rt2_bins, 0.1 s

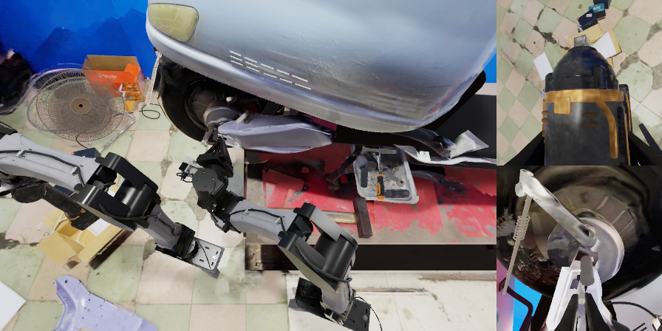R 271 213 247, 97 24 -1, -9 36 93, 8. L -20 631 260, -2 53 -85, 79 -51 -34, 65. Camera -83 -2 812, 48 17 -86, 34 -94 0

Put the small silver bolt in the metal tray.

0 126 127 128 128 128 128 255 128 128 128 128 129 128 188
